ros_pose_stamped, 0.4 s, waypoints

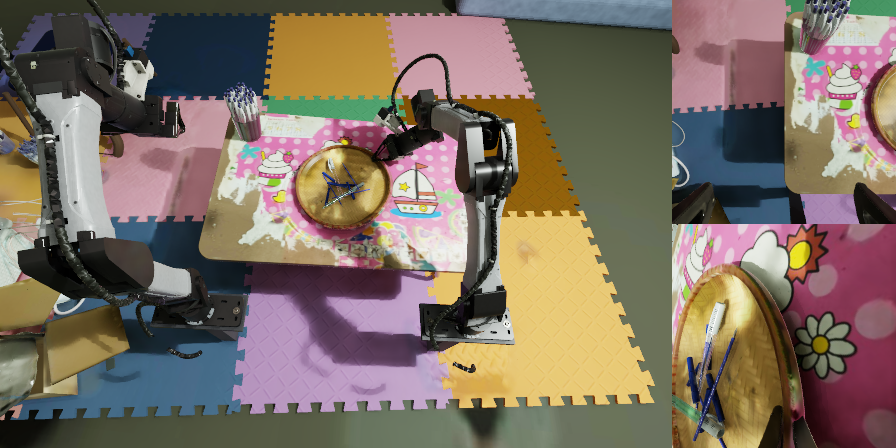R 450 -102 29, -3 73 -68, 56 -55 -61, 8. L 276 356 311, 48 -1 -88, 0 -100 1, 93. Camera -190 -4 832, 46 1 -89, 4 -100 1
right_pose: {position: {x: 0.4502, y: -0.1020, z: 0.0285}, orientation: {x: -0.874, y: -0.276, z: -0.106, w: 0.385}}
right_gripper: {position: 0.0078}
left_pose: {position: {x: 0.2762, y: 0.3562, z: 0.3110}, orientation: {x: 0.969, y: 0.004, z: 0.248, w: 0.006}}
left_gripper: {position: 0.0932}

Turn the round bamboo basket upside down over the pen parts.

right_pose: {position: {x: 0.5096, y: -0.1750, z: 0.0973}, orientation: {x: -0.898, y: -0.315, z: -0.168, w: 0.255}}
right_gripper: {position: 0.0000}
